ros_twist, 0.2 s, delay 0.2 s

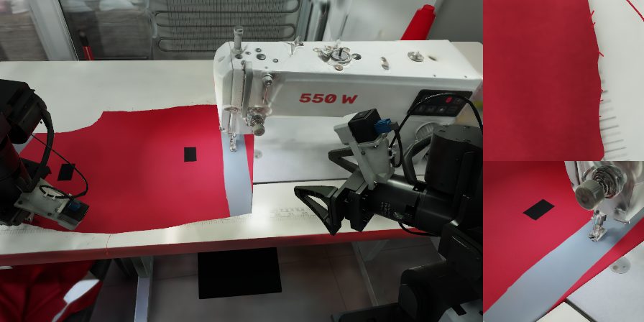R 201 -207 141, 72 58 -38, 62 -78 0, 92. L 271 253 16, 8 12 -99, -92 40 -3, 9. Camera -81 -14 530, 63 -16 -76, -18 -98 6

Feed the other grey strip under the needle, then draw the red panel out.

right_twist: {linear: {x: 0.000, y: 0.000, z: 0.000}, angular: {x: 0.00, y: 0.00, z: 0.00}}
right_gripper: {position: 0.092}
left_twist: {linear: {x: 0.000, y: 0.000, z: 0.000}, angular: {x: 0.00, y: 0.00, z: 0.00}}
left_gripper: {position: 0.000}
